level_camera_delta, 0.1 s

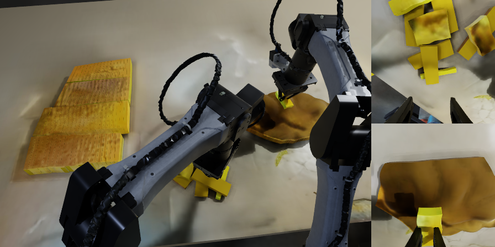R 289 605 477, 0 100 3, 95 -1 30, 16. L 68 584 252, 2 100 4, 54 -4 84, 49. Camera 707, 0 84 54, 100 0 0

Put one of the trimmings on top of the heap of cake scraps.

R521505516501492498499 L501539499495492501499
